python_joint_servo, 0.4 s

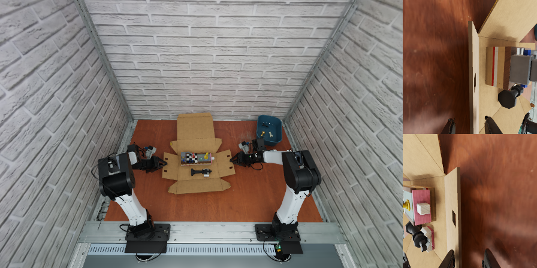R joints 7 110 56 -9 -44 21, 373 -138 33, 23 73 -64, 4 -66 -75, 30. L joints 19 106 54 -31 51 4, 337 276 48, 32 -71 -63, 5 -65 76, 26. Camera -124 64 901, 63 -1 -78, 0 -100 1
right.servo_j([0.123, 1.921, 0.975, -0.156, -0.769, 0.373])
right.gripper.move(0.030)
left.servo_j([0.330, 1.843, 0.938, -0.542, 0.890, 0.076])
left.gripper.move(0.026)

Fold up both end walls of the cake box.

right.servo_j([0.134, 1.926, 0.973, -0.157, -0.791, 0.372])
left.servo_j([0.330, 1.844, 0.938, -0.548, 0.891, 0.076])
left.gripper.move(0.027)
